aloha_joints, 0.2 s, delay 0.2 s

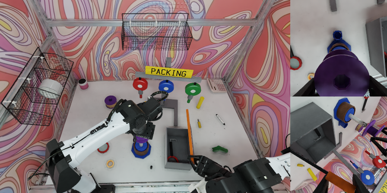R joints 105 43 48 -69 48 -65, 83 -129 224, 64 48 -60, 9 73 68, 36. L joints -52 88 86 -76 -9 -35, 213 77 210, 25 -7 -97, -27 -96 0, 77. Camera -114 67 872, 63 -1 -78, -2 -100 0
[-0.907, 1.541, 1.506, -1.324, -0.156, -0.611, 0.80, 1.839, 0.747, 0.835, -1.202, 0.844, -1.143, 0.38]

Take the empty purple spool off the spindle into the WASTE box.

[-1.011, 1.579, 1.499, -0.791, -0.059, -0.482, 0.38, 1.839, 0.747, 0.835, -1.202, 0.844, -1.143, 0.36]
